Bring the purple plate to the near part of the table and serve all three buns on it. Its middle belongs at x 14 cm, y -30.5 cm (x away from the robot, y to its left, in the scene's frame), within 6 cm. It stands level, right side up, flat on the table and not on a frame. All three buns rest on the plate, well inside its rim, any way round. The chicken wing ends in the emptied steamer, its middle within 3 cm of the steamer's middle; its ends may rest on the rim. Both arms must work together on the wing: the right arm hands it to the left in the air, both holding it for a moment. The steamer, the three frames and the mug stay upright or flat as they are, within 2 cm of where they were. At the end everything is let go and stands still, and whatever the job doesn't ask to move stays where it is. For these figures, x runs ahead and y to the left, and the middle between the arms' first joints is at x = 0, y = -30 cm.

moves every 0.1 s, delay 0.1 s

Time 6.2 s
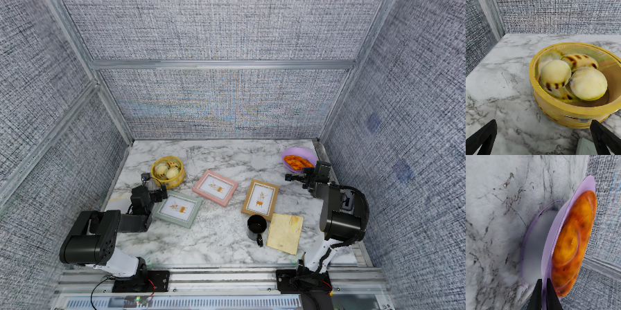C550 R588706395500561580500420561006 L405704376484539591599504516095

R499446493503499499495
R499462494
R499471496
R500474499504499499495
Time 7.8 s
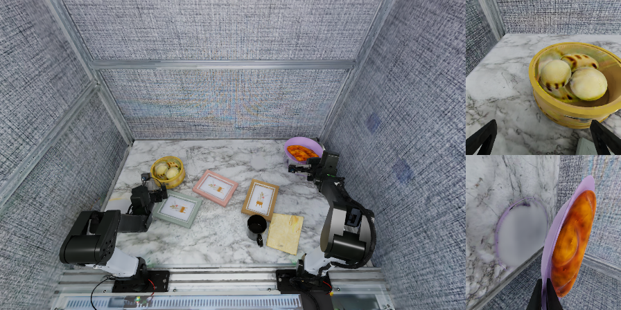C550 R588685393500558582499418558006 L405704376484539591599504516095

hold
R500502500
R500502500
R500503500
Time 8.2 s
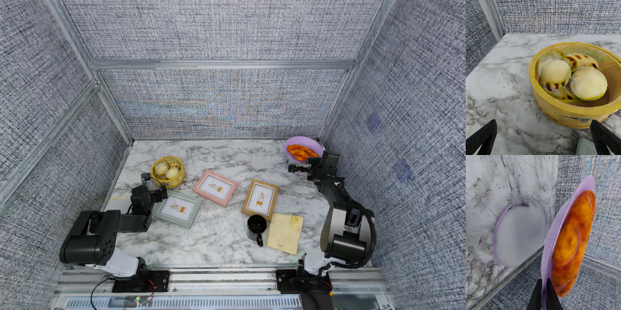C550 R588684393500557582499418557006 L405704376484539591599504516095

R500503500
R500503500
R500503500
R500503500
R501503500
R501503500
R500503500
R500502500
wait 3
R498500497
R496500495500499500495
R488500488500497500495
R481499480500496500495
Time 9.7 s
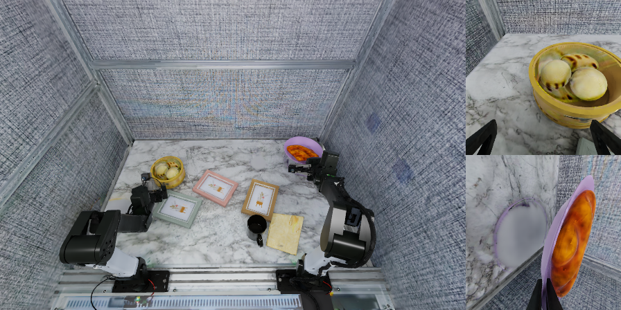C550 R587685393500557582499418557006 L405704376484539591599504516095

R467497466500493500495
R455492457501490500495
R447492448500488500495
R443495443499487501495
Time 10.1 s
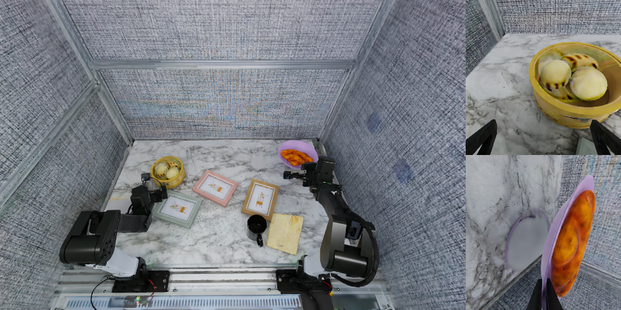C550 R578683384494556583494417556006 L405704376484539591599504516095

R442501440497487501495
R443505439496487501495
R445508438494488501495 L500499500
R449509438493491501495 L500498501499500500500
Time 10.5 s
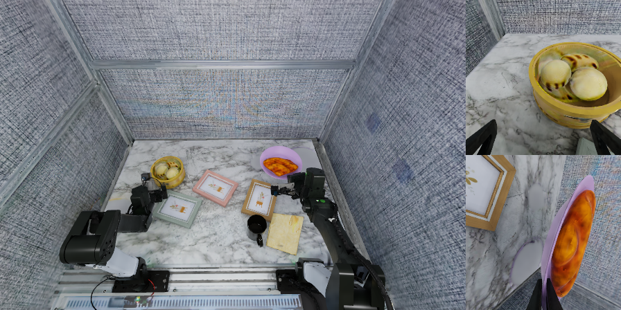C550 R557678367479552582483415550006 L405704376484539591599504516095

R452511438493493501495 L501493502497501500500
R455513439492494500495 L502488504495501499500
R461516443491496499495 L504477509493502499500
R467518448492498499495 L505473511490502499500
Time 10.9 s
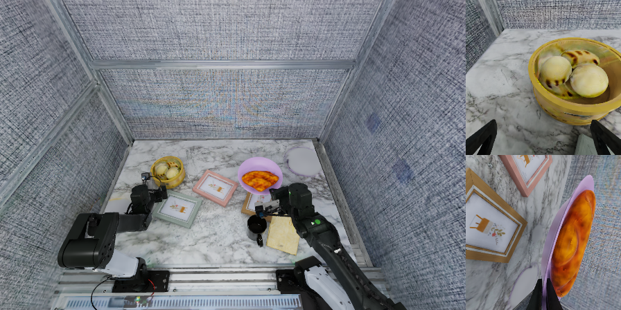C550 R538676351464551578476414545006 L405705376484543589599505516095

R473521453492501498495 L507477510484503498500
R476523457494503497495 L509485507478504497500
R477525460495503497495 L511492505473504497500
R477528462497504498495 L513496503470505496500
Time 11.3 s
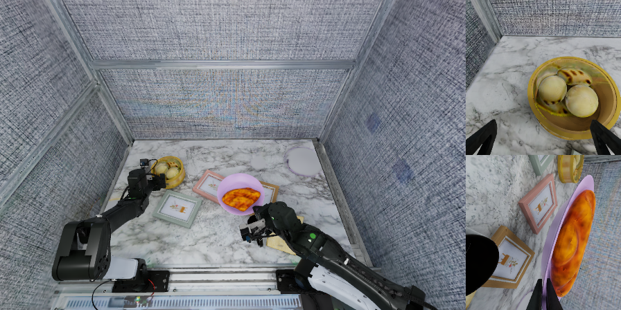C550 R518677330450554567468416544006 L405692383486551585599505513095

R477540465498504498495 L514502502467505496500
R475547468499505498495 L515510500464505495500
R476550474501505501495 L516515498461505495500
R474547479503505504495 L516515496461505495500
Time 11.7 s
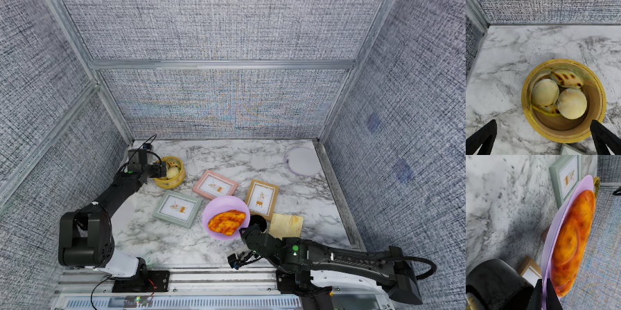C550 R507689315447560559459420544006 L408686389490568573599505509095

R480538488504506507495 L516514494462504495500
R483529494504507510495 L515515491463504495500
R490522503504508511495 L513514487468503496500
R495522506504508510495 L512513484472503496500
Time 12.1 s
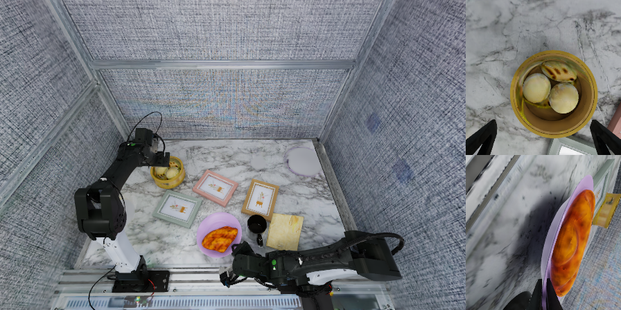C550 R499709306448564557453423543006 L411686396497588546600502503095

R500518508504507509495 L509512480479502497500
R501513508503506508495 L508509482484502498500
R504510506502505505495 L506507484489501499500
R506511505502505502495 L506504490492501499500
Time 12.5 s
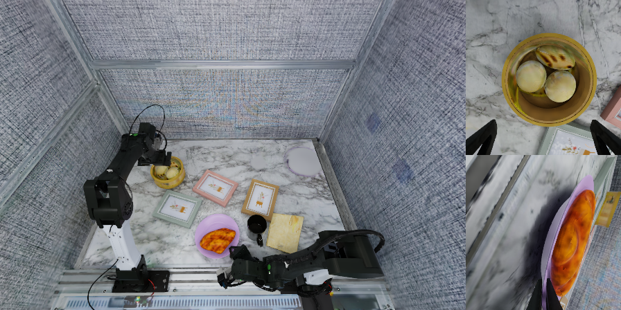C550 R497716306445559559459419543006 L413688394499595531600500501095

R509509504502504500495 L505503493494501499500
R511508505502504499495 L505503495496501499500
R513507504501503498514 L504503496497501499500
R513506504501503498513 L502502497
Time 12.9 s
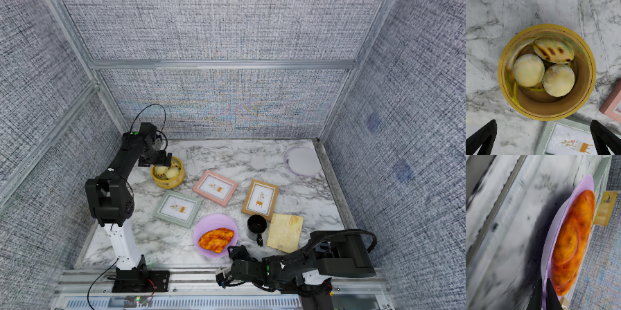C550 R495716307444557560462418543006 L414688392500596527600500501095

R513507504501503497510 L501501499
R513507503501503497500
R512506503501503497500
R509503503501503498500 L500499502
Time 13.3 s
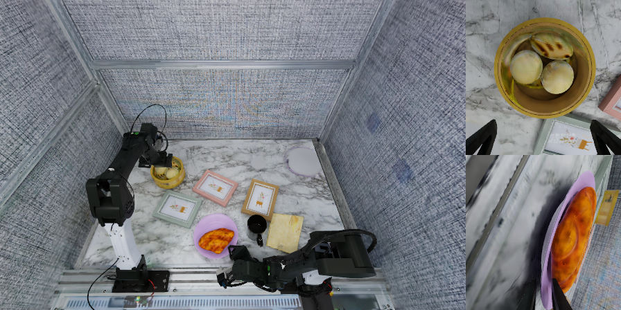C550 R496717307444557560462418543018 L414689391501597524600499500095

R506502503501502498500
R504501502
R503501501
hold
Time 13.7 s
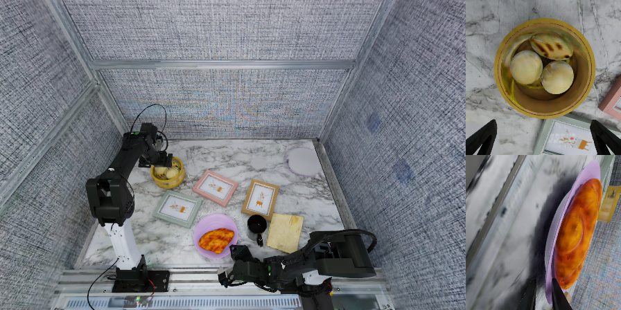C550 R498718308446558562462418543018 L414689391501597525600499500095

hold
hold
hold
hold
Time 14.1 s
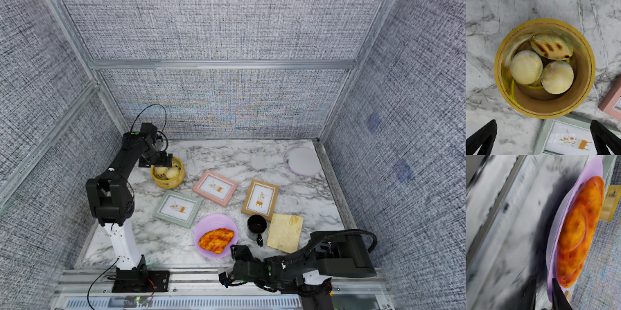C550 R499718308447558562462418543018 L414689391501597525600499500095

R502497496500500500507
R505495493500500500507
R511491486
R518490481
R518486483497503496500
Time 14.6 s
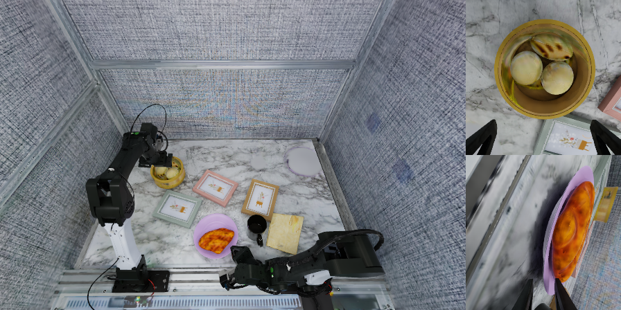C550 R499716306446557562463418543025 L414689392501597525600499500095

R517485488494506492500
R501478502486512487500 L500501500500497499479
R487472510478516484500 L501501501499495498479
R478477516470520482540 L502504502498488494489
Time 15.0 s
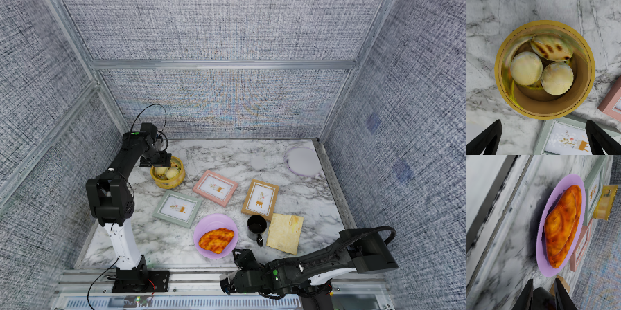C550 R500707302450563560463422551025 L414689392501597525600499501080

R477488514465520480540 L504507503496483491500
R479502509461519480540 L505512502493474486500
R480506505459520481531 L506515501490467483500
R480507503458522483521 L506515499488464482500
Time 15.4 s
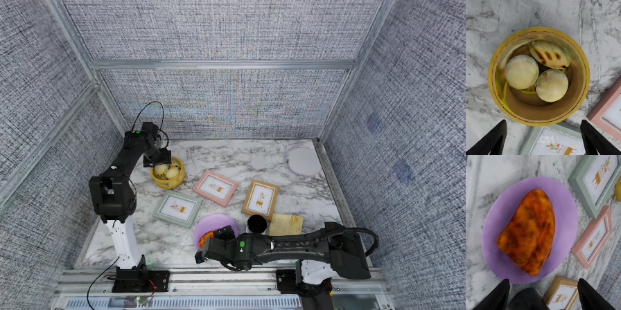C550 R487698311473584547472446579081 L416690395505597525598491517075

R479505501459523485506 L506514497487464483500
R484505497463522487500 L504511495488469486500
R490505493466520488500 L501509493490474489500
R499505488473515489500 L498506492492481492500
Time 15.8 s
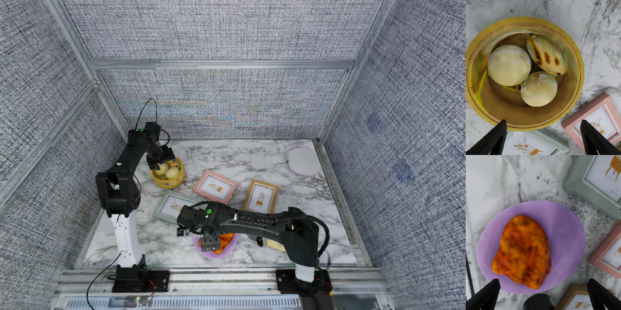C550 R476698318489596525488474596094 L419694397512597520588480544075

R503505486479511491500 L497504492493487495500
R506505486485506493500 L495503493494492497500
R505504488489504495500 L495504493495495498500
R503504491491502496500 L495504492495497499500
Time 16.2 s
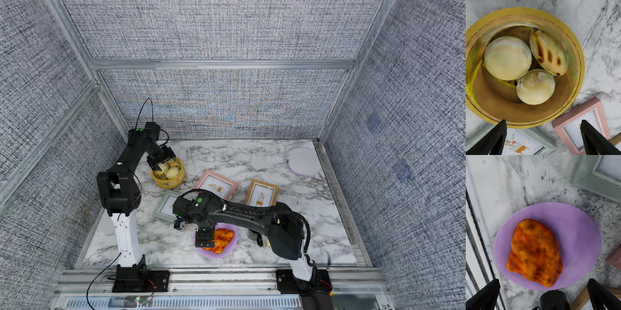C550 R475698318497600508500492600094 L420694398516597518580477556075

R501504494493501497500 L494504491496497499500
R500504495494500497500 L495504492496498500500
R500504495495500498500 L497504494
R500504496496500498500 L499503495
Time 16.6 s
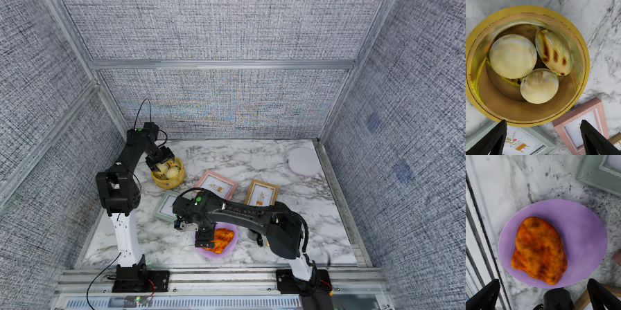C550 R475698317499600504502496600094 L419694397516597517578477558075

R501502497497500499500 L500503497
L500503498
L500502499
hold
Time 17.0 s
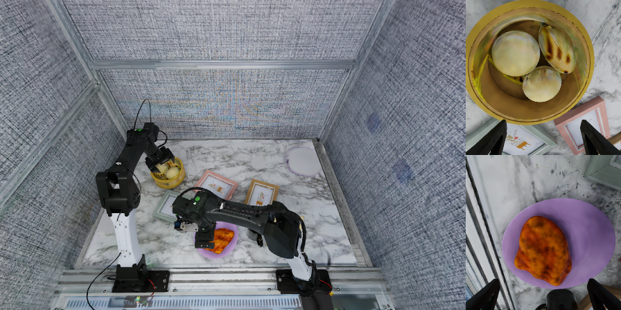C550 R475699316500600500502500600094 L419695396516598515578478559075

hold
hold
R499508500 L501509502
R499517500 L502517504
R498532500500501500500 L503527506501499500500
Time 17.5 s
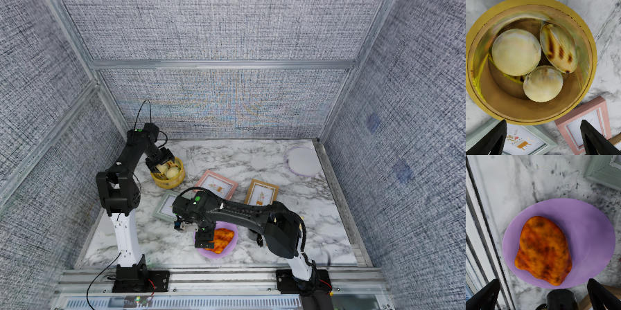C550 R475699316500600500502500600094 L419696395516598514578479559075

R499544500 L503530510
R498546501 L504529513504499499500
R495542501 L504526516505499500500
R493531502501501503500 L505523516505499500500
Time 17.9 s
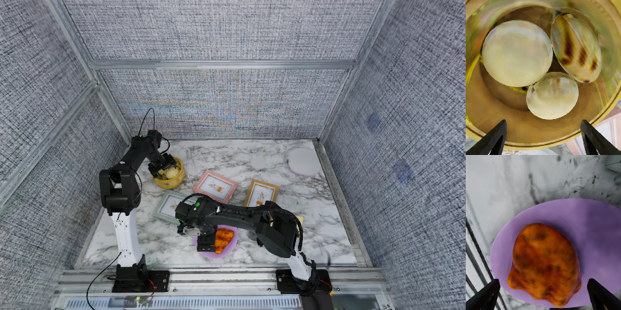C550 R476711315503600499502501600094 L419706394516598511577480561075

R494524502502501503500 L506522516505500500500
R495517506501501503500 L507520514504500500500
R498514509 L507518511503500500500
R500511512 L506513506
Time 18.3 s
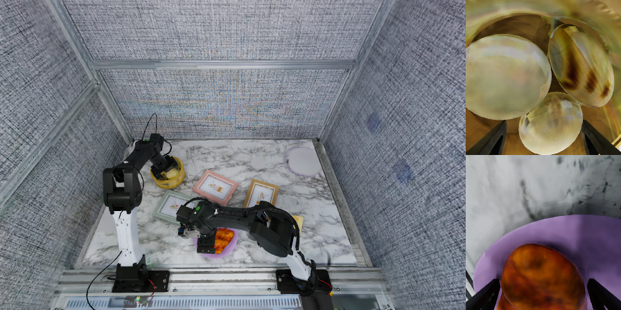C550 R475717316501600500503500600094 L419713398516598514576478561075

R501511512 L505508503
R501509508 L505504501
R500506504 L505503501
R499504501 L504503501500501500460
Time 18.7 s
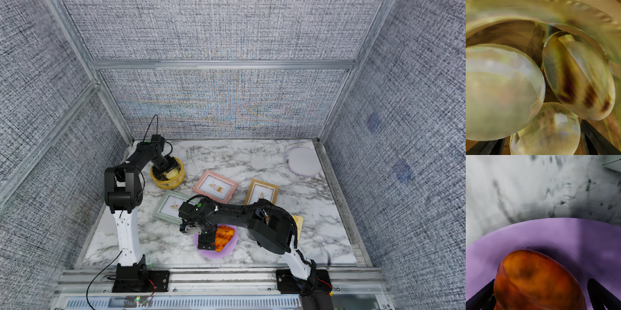C550 R475719319501600499506501600094 L420715399516597516576478561075

R499503501 L504503501500501500460
R499503501 L502501501500501500465
R499503500 L501500501500500500468
R500503500 L501500501500500500468
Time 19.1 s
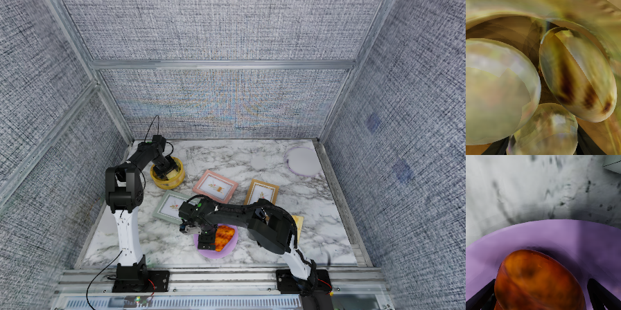C550 R475719320500600499505501600094 L421716399516598515576478561054

R501503500 L501500501501500500468
R502503499501499499460
R502503499500499499460
R502502499500500499464
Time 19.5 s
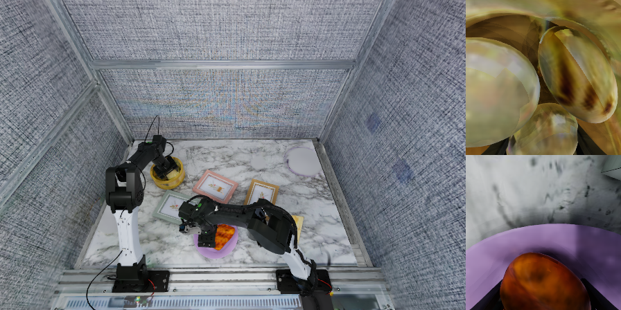C550 R475719320499600500504500600076 L421716399516597515576478561054

R502501499500500499465
R502501499500500499465
R502500499500500499465
hold
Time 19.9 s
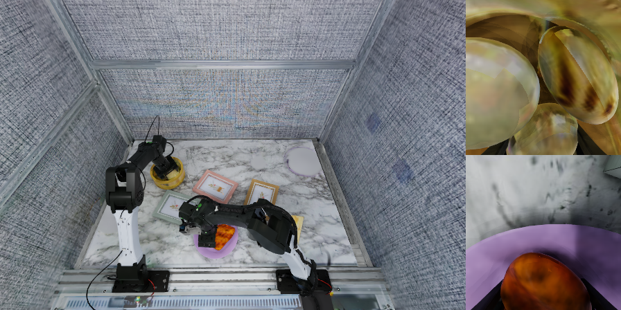C550 R475720320499600500504500600076 L421716399516597515576478561054

L500498500
L499489500
L499481500
R502494500 L498465501
R502488500 L497450501
R501476500 L496440501
R499464500 L495439497
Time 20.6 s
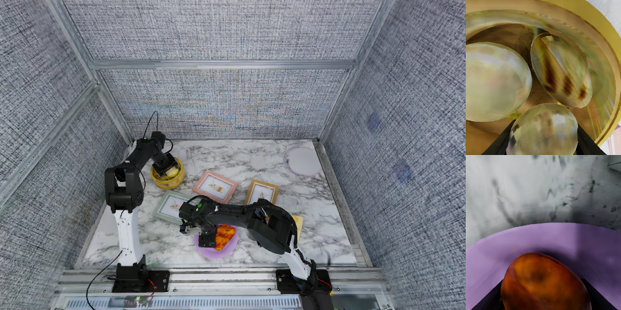C550 R476719319501600499504501600076 L421709401516597517576477560054

R496453501 L495454491
R496447501502500503490 L495469489496500500490
R499453501502500503490 L495487487494500500490
R500459500502500503490 L495494489495500500490
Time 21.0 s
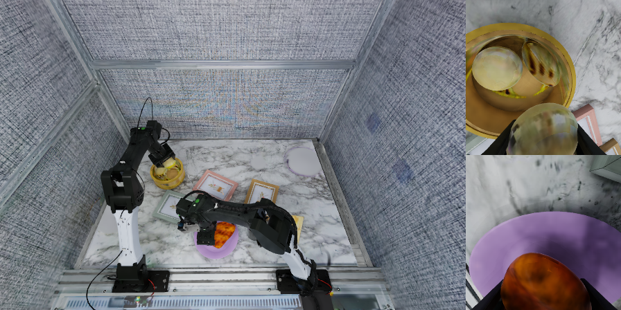C550 R475711320503600498504502600076 L421695402516597519576475560054

R500468500501500503490 L495498493496500500490
R499474501502500504490 L495499496
R498478502502500504490 L495499498
R496479502502500505490 L495497499
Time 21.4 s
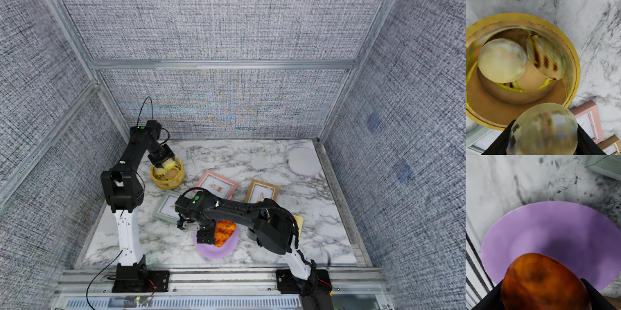C550 R476708319505600498504502600076 L421694400516597516576477561054

R495479502502500505490 L496497499
R494479502503500506490 L498498499
R494481502503500506490
R496486502502500504490
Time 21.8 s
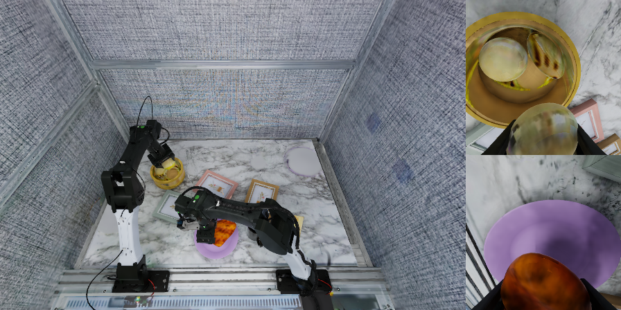C550 R476705319503600498504502600076 L421694399516598515577478560054

R497494502
hold
R501504500
R501504500
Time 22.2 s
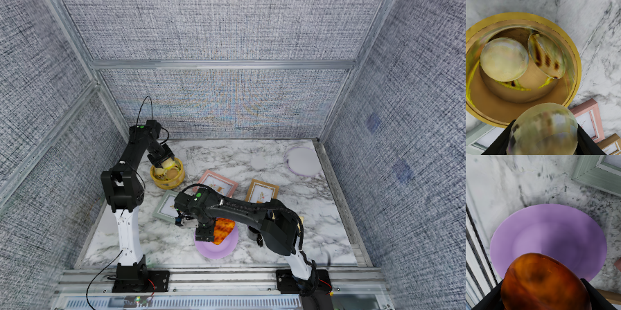C550 R475701320499600500504500600076 L420694399516598515577478560054

R501504500
R501504500
R501504500
R501504500
R500504499
R500504499
R501504500
R501504500
R501504500
R500503499
R500502500
hold
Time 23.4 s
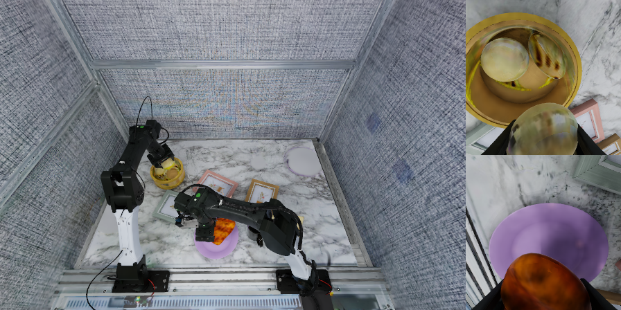C550 R475702320500600500504500600076 L420694399516598515577478560054

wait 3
R502498501500502500490
R503497503500505501490
R506492508500512501490
R510487512499519501490
R516481520499530502490
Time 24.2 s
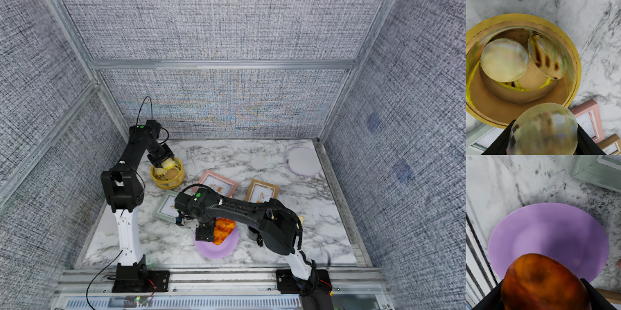C550 R475702321501600500508500600076 L420694399516598515577478560054

R519474524499538503490
R520469527500545504490 L504497494500502500490
R520465528500548505490 L508495489500504500490
R520464528500549506490 L518490473500510500490
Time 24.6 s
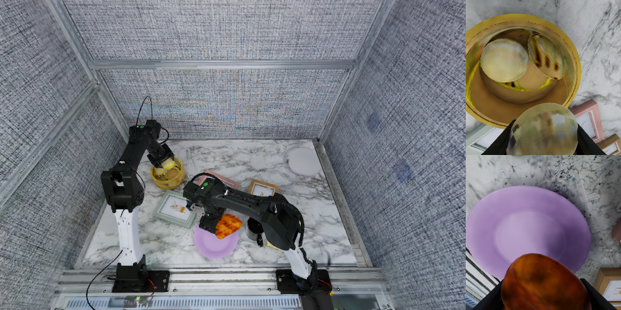C550 R482700329503600498542501591075 L420695399516598514577478560054

R520466527500550507490 L525480460501515500490
R521471526500551507490 L539469444504522500490
R520473525500551507490 L549463438508527499490
R519475525500551507490 L554472431507530498490
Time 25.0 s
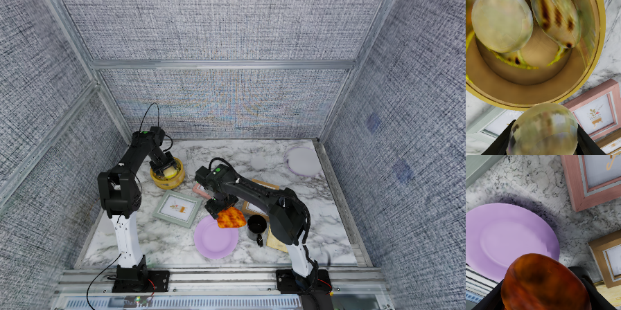C550 R490696339500600498580501560075 L427695385517598507584482550054

R518477526500551507490 L553483431506531498490
R518478527500551507490 L551495432505530498490
R518479528500551507490 L550502431504530498490
R518481528500551507490 L549505431504529498490
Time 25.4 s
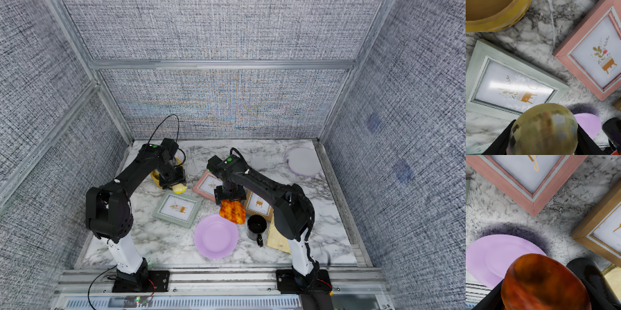C550 R497694348498600497599503515075 L443692362519598503596481521054

R518483528500551506490 L549506432504529497490
R518486529500551506490 L548507433504528497490
R517489530500551506490 L548509433504528496490
R517494530500551505490 L547509433503526496490
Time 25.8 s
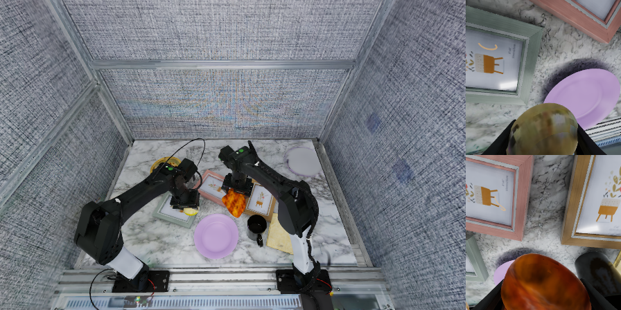C550 R505692357493600498594506466075 L459697338519598496598481490054

R517497532499551505490 L545509434503525496490
R516500534499551505490 L538510446503520496490
R516501535499551506490 L530511457502515496490
R516501534500549506490 L519519474502508497490
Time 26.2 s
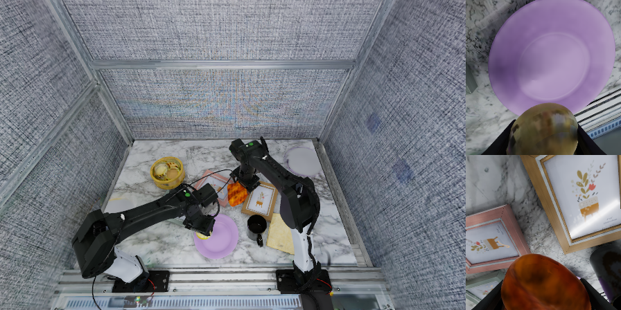C550 R512693366492600500567505426075 L473702317518598491590480461053

R515500532500548506490 L512526485502504497490
R511498529500541506490 L506531492
R508498525500536505490 L504531496
R503497518501525504490 L504525499
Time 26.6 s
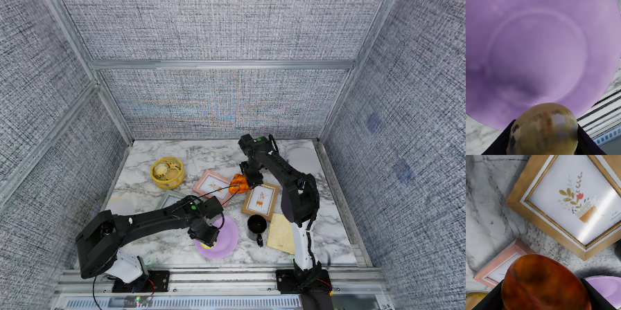C550 R518694374490599502529505404075 L476711312518598491587480456053

R501496512501517504490 L505518500501500497490
R499495508502511503490 L504510499
R499495508502508503490 L502505498
R499495508502507502490 L500502497500500499523
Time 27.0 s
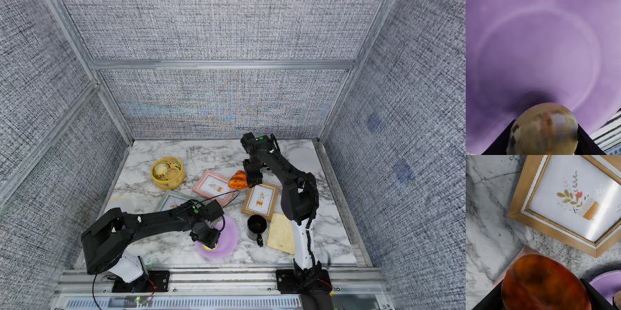C550 R519695376489599503514504401075 L477716313519598492587479456053

R500495508502506502490 L499501496500500500523
R500495508502505502490 L498501495500500500519
R500496507502504502490 L498501495
R500496506502503502490 L498501495
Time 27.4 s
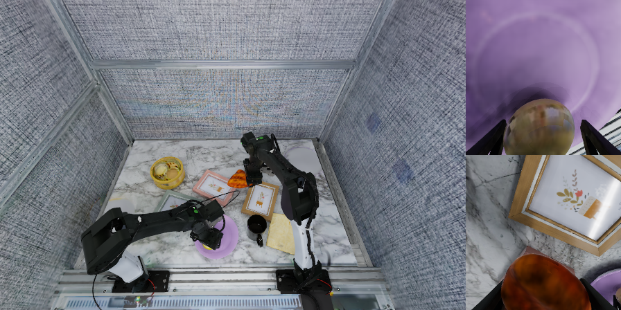C550 R519695377489599503510504401075 L477716313521598492587478456075

R499496506502502502490 L499499497
R499496506502502502490 L500497499
R499496506502502502490 L500497500
R499497504 L501497500
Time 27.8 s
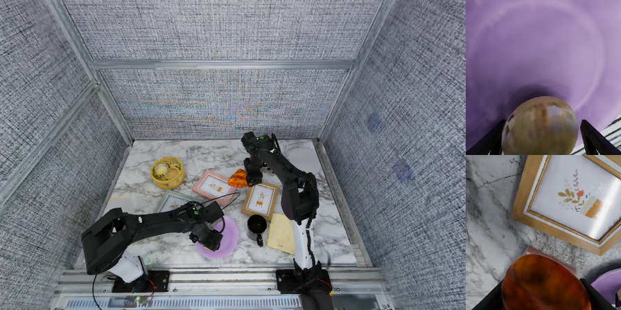C550 R519694377488599504509505401075 L476717312520598492587479456075

R499498502 L501497500
L500498500
hold
hold
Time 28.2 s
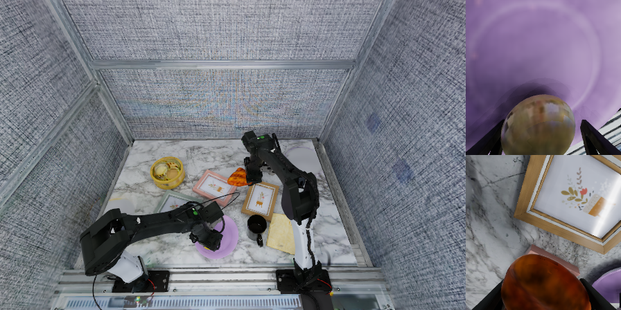C550 R519694378487599505507506400075 L477717312520598492587478456075

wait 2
L500492500
L500483500
L499463501500499500500
L499445504500498500500
